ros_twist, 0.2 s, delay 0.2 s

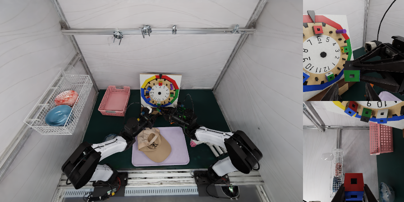R 343 -9 240, 58 81 -2, 0 -3 -100, 25. L 317 36 242, 71 -70 1, -70 -71 0, 36. Camera -121 64 881, 64 -1 -77, -2 -100 0

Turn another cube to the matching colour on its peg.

right_twist: {linear: {x: 0.151, y: -0.093, z: -0.140}, angular: {x: -0.73, y: 0.02, z: -1.07}}
right_gripper: {position: 0.015}
left_twist: {linear: {x: 0.000, y: -0.002, z: 0.000}, angular: {x: 0.00, y: 0.00, z: 0.00}}
left_gripper: {position: 0.035}
